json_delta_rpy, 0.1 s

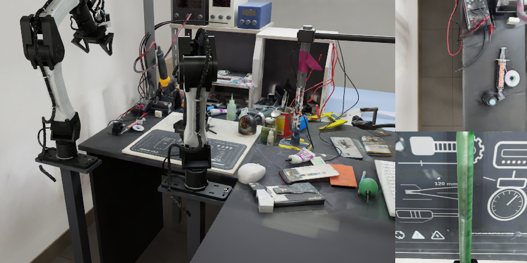R 144 -149 42, -10 1 -99, 2 -100 -1, 6. L 274 270 302, 46 1 -89, 0 -100 -1, 94. Camera -904 -612 619, 84 35 -41, 39 -92 0

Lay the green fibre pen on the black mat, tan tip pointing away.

{"right": {"position": {"x": -0.1, "y": -0.1, "z": -3.0}, "grip": 0.00}}
